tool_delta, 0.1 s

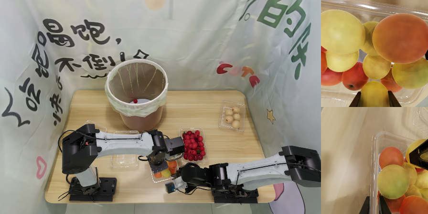R 68 861 190, -62 76 20, -25 -44 86, 13. L -10 837 236, -2 100 -1, 39 0 -92, 33. Camera 898, 1 84 54, 100 -1 0

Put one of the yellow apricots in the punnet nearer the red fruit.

R498499500501499499497 L485476445506505502495
